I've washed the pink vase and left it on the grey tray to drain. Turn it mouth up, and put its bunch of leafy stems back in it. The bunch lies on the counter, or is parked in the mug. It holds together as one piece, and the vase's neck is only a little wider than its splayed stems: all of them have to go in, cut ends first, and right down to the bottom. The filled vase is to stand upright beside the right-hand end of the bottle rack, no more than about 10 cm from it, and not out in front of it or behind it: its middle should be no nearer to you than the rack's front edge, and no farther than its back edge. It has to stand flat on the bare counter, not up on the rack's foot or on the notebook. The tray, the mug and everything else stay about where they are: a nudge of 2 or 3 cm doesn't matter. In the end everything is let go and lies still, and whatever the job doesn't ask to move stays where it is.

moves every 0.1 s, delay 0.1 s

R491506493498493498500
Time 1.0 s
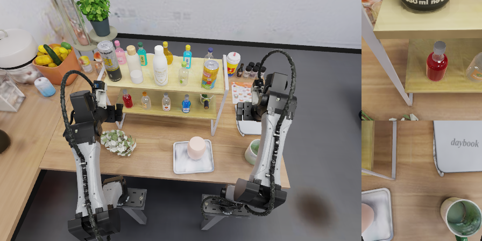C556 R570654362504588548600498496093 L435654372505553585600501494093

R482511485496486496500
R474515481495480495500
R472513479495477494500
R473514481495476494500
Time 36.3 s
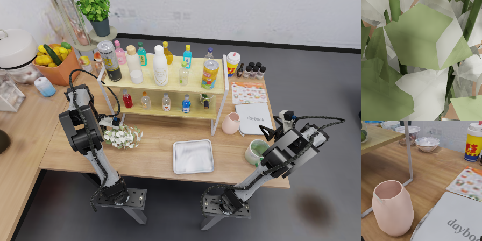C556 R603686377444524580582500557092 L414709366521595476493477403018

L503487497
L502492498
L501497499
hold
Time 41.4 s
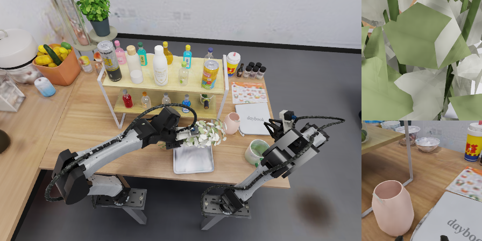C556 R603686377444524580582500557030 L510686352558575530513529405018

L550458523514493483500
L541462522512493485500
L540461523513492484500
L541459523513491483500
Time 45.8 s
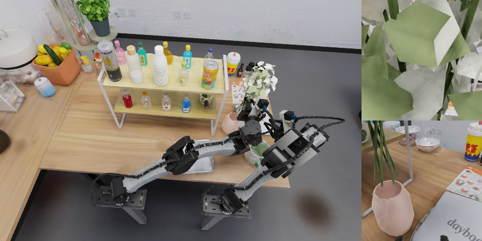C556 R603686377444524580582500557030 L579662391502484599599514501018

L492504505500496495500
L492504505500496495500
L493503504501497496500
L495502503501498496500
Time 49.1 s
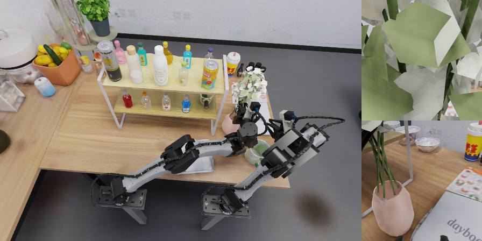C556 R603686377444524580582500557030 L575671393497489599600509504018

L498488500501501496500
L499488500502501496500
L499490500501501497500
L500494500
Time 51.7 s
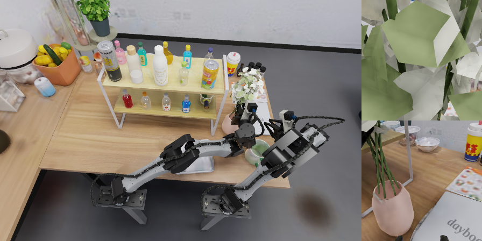C556 R603686377444524580582500557030 L573672393497487599600503504018

L501558502496500504500
L500552502496500504500
L500548502496499504500
L499544501496499504500
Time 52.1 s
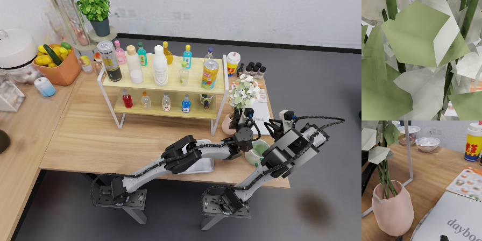C556 R603686377444524580582500557030 L573681393497490599600503503018

L500543501496499505500
L499543501496499506500
L499541501496499506500
L498542501496499507500
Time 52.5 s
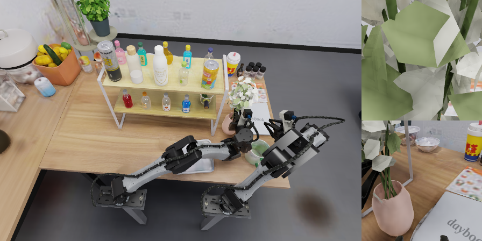C556 R603686377444524580582500557030 L574684393498491600600502503018

L498543501496499507500
L498543501496499507500
L498543501496499507500
L498540501497499507500
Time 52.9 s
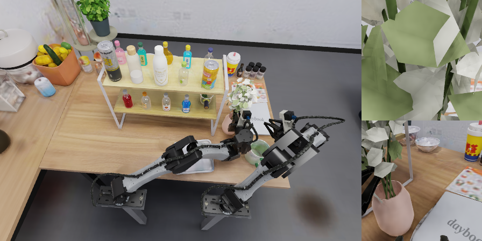C556 R603686377444524580582500557030 L573687393498492600600502502018

L498537501497499507500
L498535500497499507500
L498533500497499506500
L498533500498499506500
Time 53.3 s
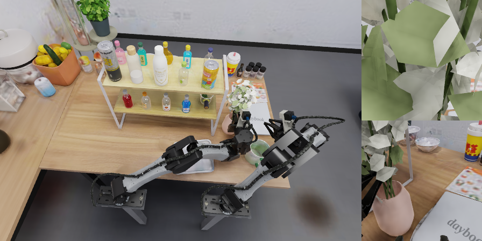C556 R603686377444524580582500557030 L573689393498493600600502502018

L498532500498499506500
L498528500498499506500
L498518500499499504500
L498504500
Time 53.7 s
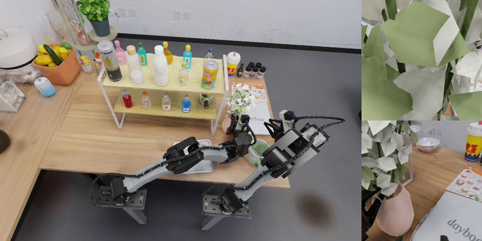C556 R603686377444524580582500557030 L573696393498494600600507502018

L498503500
L498503500
L498503500
L499503500
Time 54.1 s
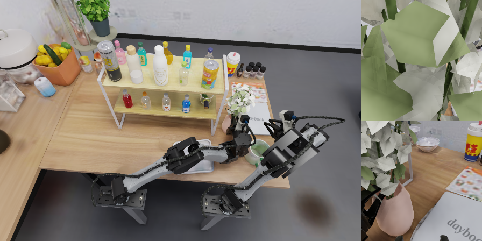C556 R603686377444524580582500557030 L573696393498494600600506502018

L499503500
L499503500
L500503500
L499503500
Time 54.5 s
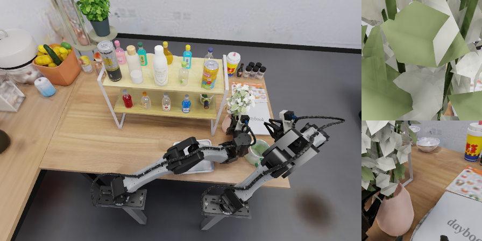C556 R603686377444524580582500557030 L573696393498494600600506502018

L499503500
L500503500
L500503500499499501540
L500503501499499501540
L500502500499500501533
L501498500500501500510
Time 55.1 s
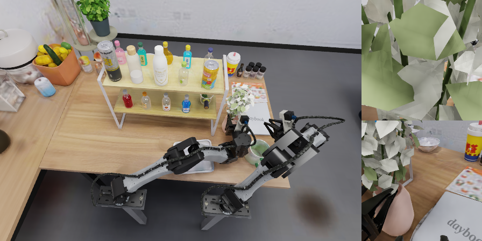C556 R603686377444524580582500557030 L573697393497495600600508504058

L502498500500501499505
L501496500
L501496500
L501496500
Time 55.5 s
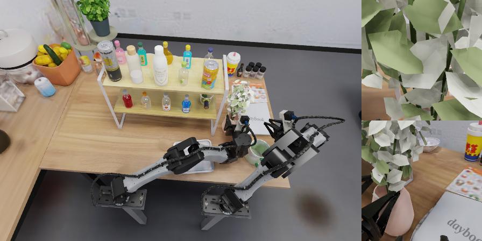C556 R603686377444524580582500557030 L573698393497495600599509504065

L501494489
L501493478499500498500
L501491467498501498500
L500486461497500499500
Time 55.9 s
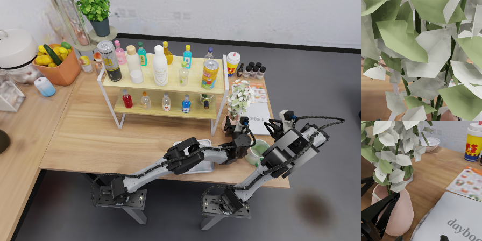C556 R603686377444524580582500557030 L573700392498496600600509502065

L497475460495503497500
L496461465494506494500
L493450470491511491500
L494446472490514488500
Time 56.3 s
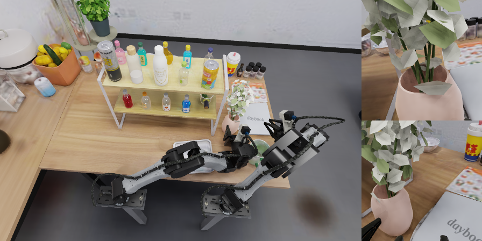C556 R603686377444524580582500557030 L572703380503503600599516497065

L494453472488517489500
L496462470487519491500
L499475477490515494500
L503482482493510495500
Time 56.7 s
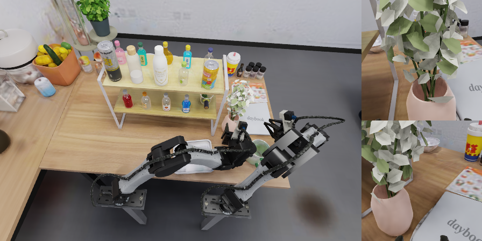C556 R603686377444524580582500557030 L568691374517514598598508482066

L505486488497505496500
L503487492499503496500
L503483493500502495500
L502481493500502495500
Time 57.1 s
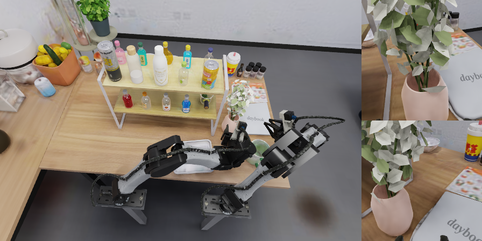C556 R603686377444524580582500557030 L569692372522519596597508477066

L501482494501501495500
L500482496501501496500
L500486498501500497500
L500493500
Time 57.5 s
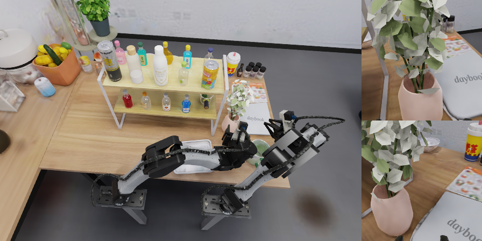C556 R603686377444524580582500557030 L570688370524518595597505475066

L500499501
hold
hold
hold
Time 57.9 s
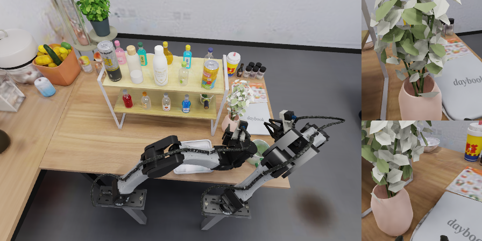C556 R603686377444524580582500557030 L569687370524518595597504475066

hold
hold
hold
hold
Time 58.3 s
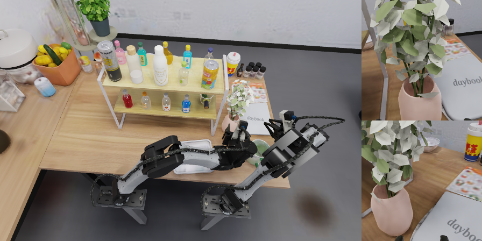C556 R603686377444524580582500557030 L570687370524517596597503475066

hold
hold
hold
hold
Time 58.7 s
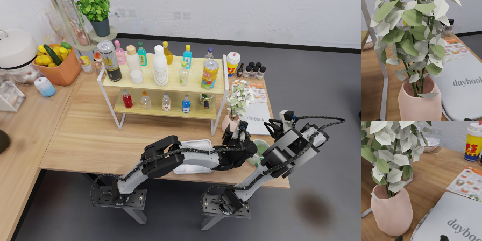C556 R603686377444524580582500557030 L570687370524517596597503475066

hold
hold
hold
hold
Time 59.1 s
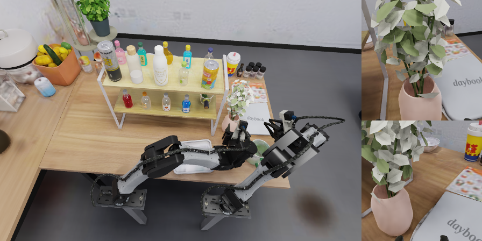C556 R603686377444524580582500557030 L569687370524517596597503475066

done
